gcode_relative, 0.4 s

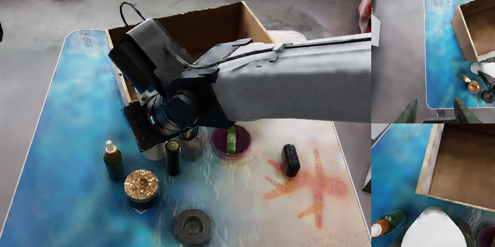R 293 76 94, 50 29 -81, 52 -85 1, 50. L 271 271 287, 43 -1 -90, -1 -100 1, 48. Camera -81 21 554, 63 0 -78, 1 -100 0

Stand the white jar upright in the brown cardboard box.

T1 G91 G1 X-5.6 Y-11.4 Z49.4 A-0.6 B0.5 C-2.0 S36.1
T2 G91 G1 X-1.0 Y-28.2 Z-20.9 A0.1 B-0.4 C-3.5 S47.6
